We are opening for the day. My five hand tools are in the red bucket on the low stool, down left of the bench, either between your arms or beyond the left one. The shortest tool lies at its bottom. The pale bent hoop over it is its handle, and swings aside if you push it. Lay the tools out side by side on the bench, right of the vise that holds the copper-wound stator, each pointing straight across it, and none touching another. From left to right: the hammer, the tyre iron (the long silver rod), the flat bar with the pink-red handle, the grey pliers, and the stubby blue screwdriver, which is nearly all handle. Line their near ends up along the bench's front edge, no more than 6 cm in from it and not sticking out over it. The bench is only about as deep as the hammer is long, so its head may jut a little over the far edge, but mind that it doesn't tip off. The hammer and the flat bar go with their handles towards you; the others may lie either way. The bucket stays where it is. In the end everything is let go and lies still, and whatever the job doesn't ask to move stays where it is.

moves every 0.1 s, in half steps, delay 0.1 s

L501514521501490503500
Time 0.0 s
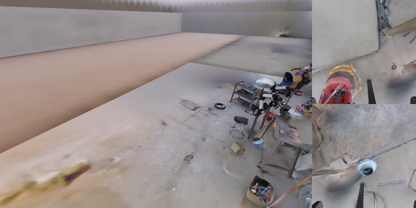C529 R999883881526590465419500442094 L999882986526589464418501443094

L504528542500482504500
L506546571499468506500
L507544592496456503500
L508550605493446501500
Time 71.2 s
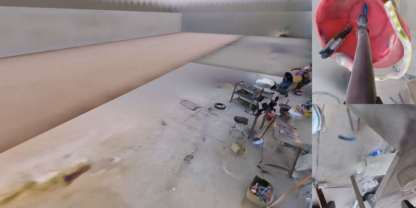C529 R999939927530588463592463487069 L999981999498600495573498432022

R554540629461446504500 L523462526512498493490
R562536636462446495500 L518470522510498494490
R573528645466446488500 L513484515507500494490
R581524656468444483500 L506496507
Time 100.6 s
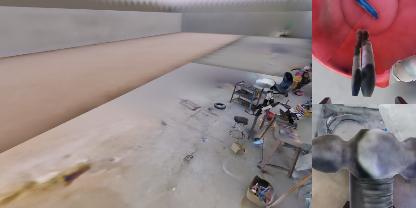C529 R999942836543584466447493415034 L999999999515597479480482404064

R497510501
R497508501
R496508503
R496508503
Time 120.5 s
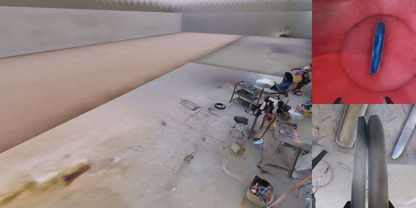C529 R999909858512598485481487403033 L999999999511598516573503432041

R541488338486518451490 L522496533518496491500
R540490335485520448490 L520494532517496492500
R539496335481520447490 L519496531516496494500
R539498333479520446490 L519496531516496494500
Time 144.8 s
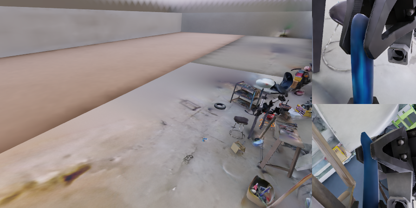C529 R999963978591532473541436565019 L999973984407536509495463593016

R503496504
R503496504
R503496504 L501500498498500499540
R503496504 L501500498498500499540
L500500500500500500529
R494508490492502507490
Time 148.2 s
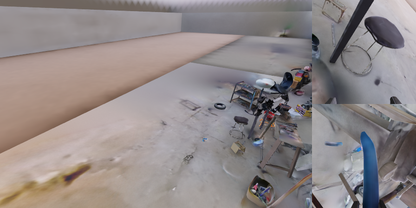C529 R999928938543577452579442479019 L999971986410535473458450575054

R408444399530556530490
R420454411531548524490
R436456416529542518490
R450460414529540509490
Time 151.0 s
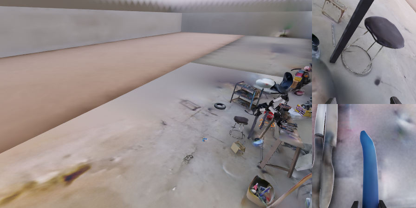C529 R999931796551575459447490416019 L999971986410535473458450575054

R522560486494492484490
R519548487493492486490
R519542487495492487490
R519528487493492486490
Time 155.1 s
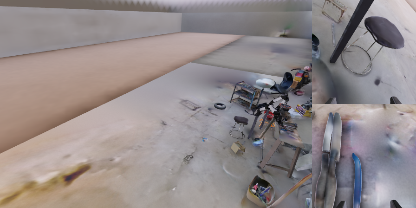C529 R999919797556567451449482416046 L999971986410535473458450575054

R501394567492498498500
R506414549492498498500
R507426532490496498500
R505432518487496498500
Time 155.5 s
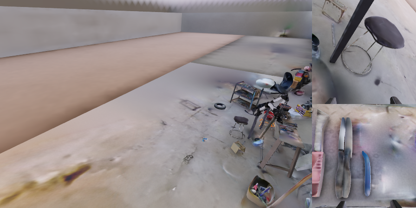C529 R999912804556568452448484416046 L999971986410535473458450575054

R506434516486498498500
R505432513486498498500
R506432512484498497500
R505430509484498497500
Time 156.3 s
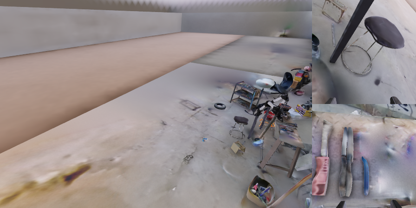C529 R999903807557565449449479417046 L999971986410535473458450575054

R501510494
R501510494
R501510494
R500510496
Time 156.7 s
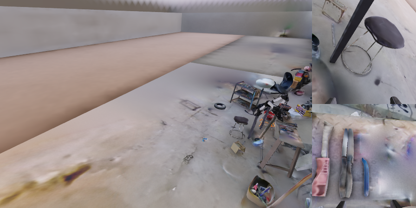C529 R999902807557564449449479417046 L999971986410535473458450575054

R500508496
R499508497
R501508498
R501508498
R499510497
R499508497
R499508497
R499508497
R499508497
R501508498
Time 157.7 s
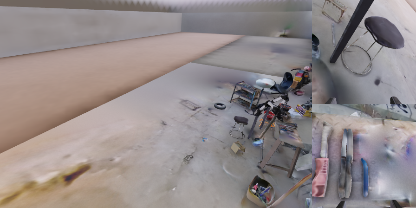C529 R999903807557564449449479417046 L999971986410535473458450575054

R501504498
hold
hold
hold
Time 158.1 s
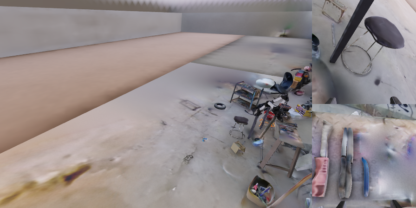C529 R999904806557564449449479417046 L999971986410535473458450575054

hold
hold
hold
hold
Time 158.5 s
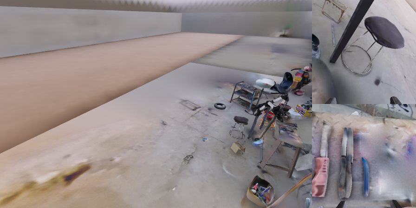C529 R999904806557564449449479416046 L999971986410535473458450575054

done
